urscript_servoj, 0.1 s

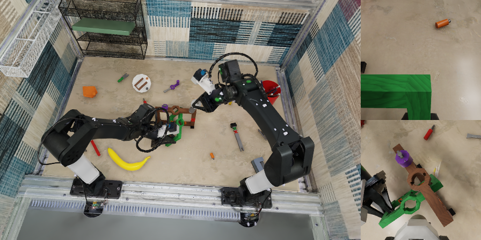R joints 22 85 79 -52 -32 -20, 303 -83 233, 20 65 -73, 81 -53 -26, 36. L joints -37 92 36 7 40 39, 213 7 67, 0 -82 -58, -100 0 0, 14. Camera -184 -28 946, 49 1 -87, 6 -100 2
servoj([0.3912, 1.4850, 1.3848, -0.9152, -0.5506, -0.3444]) # right
rq_move(153) # right
servoj([-0.6500, 1.6028, 0.6346, 0.1138, 0.7038, 0.6726]) # left
rq_move(216) # left

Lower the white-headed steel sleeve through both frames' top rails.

rq_move(255) # right
servoj([-0.6292, 1.6143, 0.5824, 0.2453, 0.7665, 0.6378]) # left
rq_move(255) # left
